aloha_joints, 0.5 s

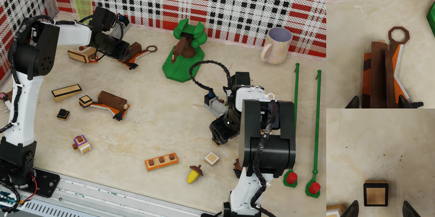R joints 12 89 51 -40 -10 -38, 283 -219 38, 17 20 -97, 77 -63 0, 53. L joints -8 125 89 -14 10 4, 547 194 47, 59 -26 -76, -31 -95 9, 50. Camera -397 -216 952, 62 17 -77, 27 -96 0
[-0.148, 2.189, 1.554, -0.249, 0.176, 0.062, 0.52, 0.206, 1.561, 0.887, -0.691, -0.167, -0.657, 0.56]

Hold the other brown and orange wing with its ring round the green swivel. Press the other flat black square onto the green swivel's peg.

[-0.156, 2.248, 1.589, -0.233, 0.172, 0.054, 0.53, 0.230, 1.596, 0.841, -0.604, -0.164, -0.639, 0.56]
